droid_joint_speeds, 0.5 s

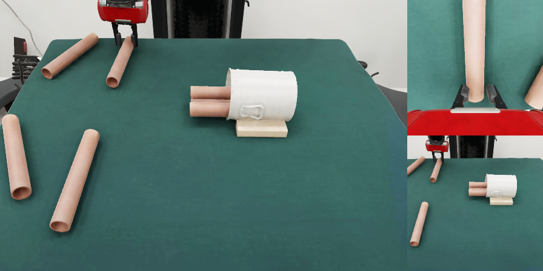R joints -46 -24 -5 126 -4 -10 59, 331 -165 24, -1 0 -100, -6 -100 0, 26. Camera 1063 0 404, -73 3 -68, 0 100 3

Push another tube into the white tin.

[0.08, -0.54, 0.02, -0.11, -0.05, 0.67, -0.34, 0.67]
